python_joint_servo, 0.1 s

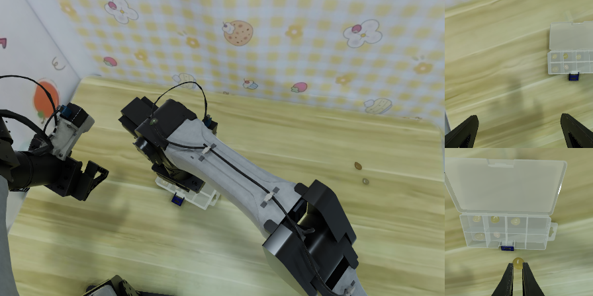R joints 55 131 120 -78 0 76, 261 137 90, 1 2 -100, -37 -93 -2, 11. L joints 37 74 64 -65 24 56, 250 329 169, 43 -19 -88, -39 -92 1, 91. Camera 61 10 723, 40 9 -91, 11 -99 -5
right.servo_j([0.952, 2.279, 2.087, -1.354, -0.001, 1.327])
right.gripper.move(0.011)
left.servo_j([0.639, 1.300, 1.116, -1.128, 0.419, 0.972])
left.gripper.move(0.091)

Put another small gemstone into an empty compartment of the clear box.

right.servo_j([0.975, 2.293, 2.052, -1.291, 0.001, 1.373])
right.gripper.move(0.000)
left.gripper.move(0.092)
